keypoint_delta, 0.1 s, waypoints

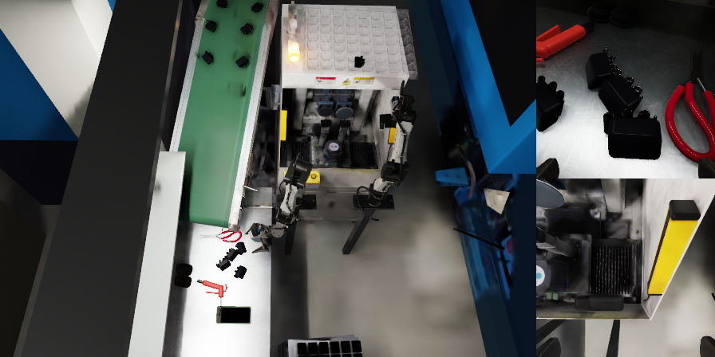R 613 1633 1183, 1 88 48, 100 -2 1, 94. L -61 1885 664, -86 43 -29, -34 -3 94, 93. Camera 1954, 1 88 47, 100 -1 0

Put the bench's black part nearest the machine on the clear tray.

R500500500 L500500505498496509493491498
